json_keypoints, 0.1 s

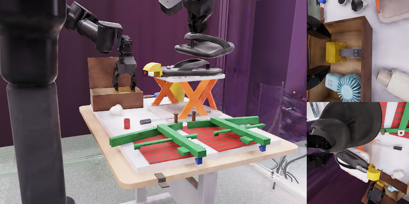R 473 -179 344, 38 59 -71, -33 80 50, 5. L 365 298 73, 3 26 -97, -100 10 0, 63. Camera 0 -954 336, 37 90 -24, 92 -38 0
{"right": {"points": [427.8, -250.4, 429.2, 477.1, -189.2, 337.6, 468.6, -168.7, 350.2]}, "left": {"points": [362.0, 266.5, 188.9, 323.8, 301.7, 73.0, 406.7, 293.5, 73.1]}}

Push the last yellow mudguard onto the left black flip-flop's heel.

{"right": {"points": [427.7, -250.3, 429.0, 476.0, -186.9, 338.7, 469.3, -170.8, 348.7]}, "left": {"points": [362.7, 270.7, 177.2, 323.9, 305.7, 61.3, 407.4, 297.6, 61.3]}}
